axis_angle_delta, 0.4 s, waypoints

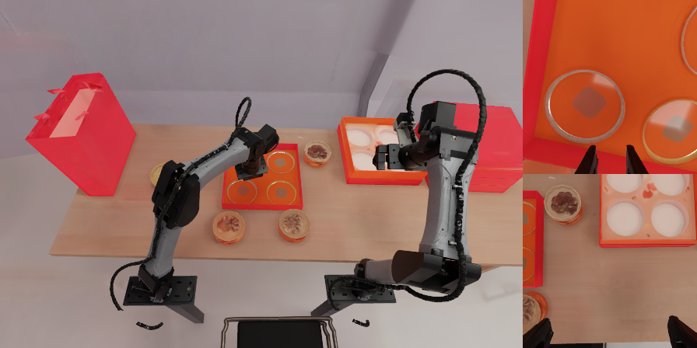R 273 -361 307, 48 -2 -88, -2 -100 2, 93. L 356 36 105, 22 2 -98, 26 -96 4, 25. Camera -177 27 909, 56 -3 -83, -1 -100 3

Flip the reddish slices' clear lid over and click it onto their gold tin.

right position: 0.0 0.0 0.0; gripper: 9.3
left position: -0.5 -1.9 -3.1; rotation: 0.62 0.70 -0.34 3.3; gripper: 2.6
